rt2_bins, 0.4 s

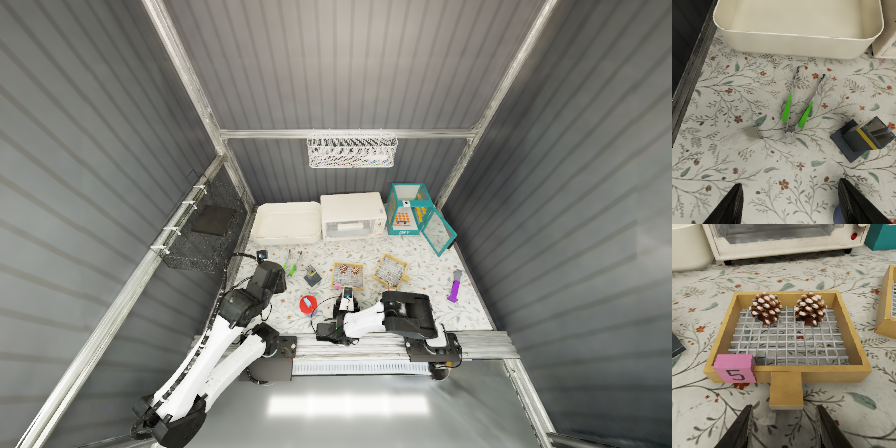R 176 7 41, 91 -9 -41, -10 -99 -1, 43. L 195 284 207, 70 12 -71, 17 -98 0, 60. Camera -115 49 882, 63 0 -77, -1 -100 -1

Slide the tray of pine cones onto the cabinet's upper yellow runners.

0 135 128 121 128 128 128 139 128 128 128 128 128 127 89
